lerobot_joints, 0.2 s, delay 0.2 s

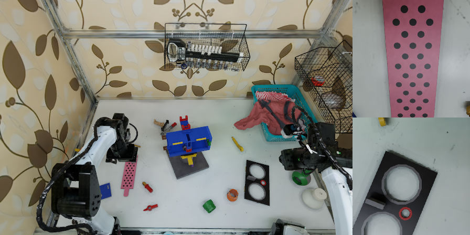R joints -11 60 66 -69 -9 -17, 237 -327 214, 46 7 -88, 14 -99 -1, 19. L joints -3 92 70 -69 0 -4, 283 288 102, 0 0 -100, 0 -100 0, 77. Camera -120 54 893, 63 2 -78, 1 -100 -2
{"right_j1.pos": -11.1, "right_j2.pos": 59.9, "right_j3.pos": 66.0, "right_j4.pos": -69.1, "right_j5.pos": -9.1, "right_j6.pos": -16.6, "right_grip.pos": 20, "left_j1.pos": -3.3, "left_j2.pos": 92.3, "left_j3.pos": 70.0, "left_j4.pos": -68.6, "left_j5.pos": 0.4, "left_j6.pos": -3.8, "left_grip.pos": 82}

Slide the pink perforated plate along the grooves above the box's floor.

{"right_j1.pos": -11.2, "right_j2.pos": 59.9, "right_j3.pos": 66.0, "right_j4.pos": -69.2, "right_j5.pos": -9.4, "right_j6.pos": -16.8, "right_grip.pos": 21, "left_j1.pos": -3.2, "left_j2.pos": 94.0, "left_j3.pos": 64.2, "left_j4.pos": -61.2, "left_j5.pos": 0.5, "left_j6.pos": -3.7, "left_grip.pos": 82}
